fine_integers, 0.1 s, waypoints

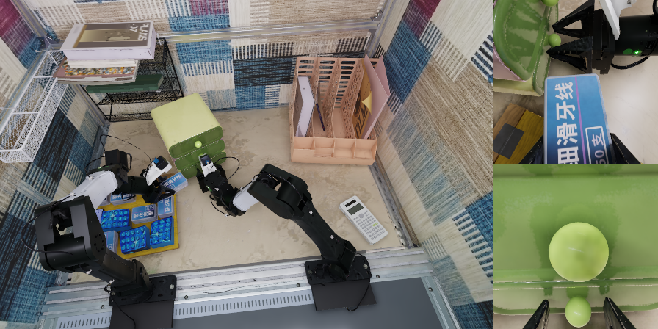R 412 107 46, 89 38 -26, 40 -92 -1, 50. L 313 230 98, 25 -65 -71, -87 -47 12, 54. Camera -150 -21 901, 55 -3 -84, -10 -100 -2
41236,10686,4552,-22686,-4622,-17296,4952,31299,23033,9835,22097,-12389,7986,5402

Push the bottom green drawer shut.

41995,11045,3969,-22859,-4792,-17283,4962,32168,25996,11584,18976,-14718,7489,1407
